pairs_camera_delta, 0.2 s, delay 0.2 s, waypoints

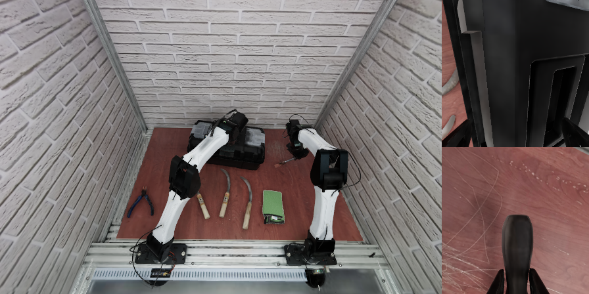R 430 49 999, 39 48 78, 41 67 -62, 26. L 33 -13 918, -4 19 98, 14 -97 20, 94. Camera 878, 2 -64 -77

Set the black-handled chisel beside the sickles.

R: position x=-4 y=-19 z=-14 rotation rx=+3.7 ry=-0.5 rz=+0.5 grip=-26 | L: position x=-22 y=-16 z=-35 rotation rx=+6.3 ry=-0.6 rz=-0.2 grip=+1
